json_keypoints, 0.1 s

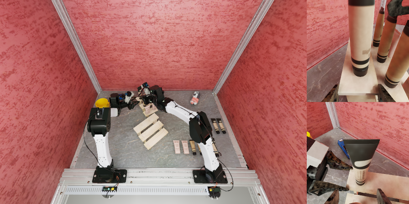R 503 118 203, 65 62 -43, 69 -73 -1, 50. L 525 179 118, 54 -81 -20, -83 -55 -1, 51. Camera -120 50 894, 63 -1 -78, 0 -100 1
{"right": {"points": [424.8, 43.1, 254.4, 479.1, 143.3, 202.9, 527.4, 92.1, 202.3]}, "left": {"points": [460.2, 277.2, 142.7, 495.7, 159.7, 117.9, 555.0, 199.2, 118.4]}}

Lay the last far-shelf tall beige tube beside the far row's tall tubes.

{"right": {"points": [428.0, 47.4, 271.7, 485.2, 150.5, 229.6, 534.3, 98.5, 229.7]}, "left": {"points": [460.4, 277.2, 142.8, 499.1, 161.8, 118.2, 551.8, 196.8, 118.4]}}
